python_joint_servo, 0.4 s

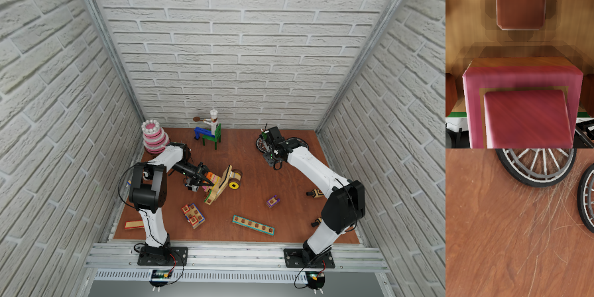R joints 25 99 88 -53 24 -11, 407 -191 174, 52 -20 -83, 39 -81 44, 55. L joints -9 111 79 -84 68 -78, 271 107 159, -30 -89 -33, 94 -22 -26, 31. Camera -115 67 889, 62 0 -79, 1 -100 1
right.servo_j([0.441, 1.732, 1.534, -0.919, 0.417, -0.194])
right.gripper.move(0.055)
left.servo_j([-0.151, 1.933, 1.386, -1.471, 1.189, -1.364])
left.gripper.move(0.031)

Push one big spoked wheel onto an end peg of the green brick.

right.servo_j([0.320, 1.966, 1.765, -0.842, 0.207, -0.124])
right.gripper.move(0.054)
left.servo_j([-0.292, 1.882, 1.532, -1.364, 1.192, -1.651])
left.gripper.move(0.000)
